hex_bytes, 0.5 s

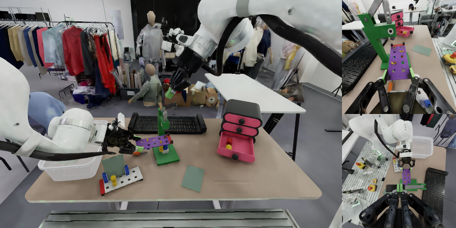R -1 228 537, -54 82 -17, -30 1 96, 0. L -130 484 549, 85 45 27, 30 0 -95, 71. Camera 589, 1 50 86, 100 -2 0

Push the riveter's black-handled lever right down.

73372D91F800800800FFF800800800800800800A28
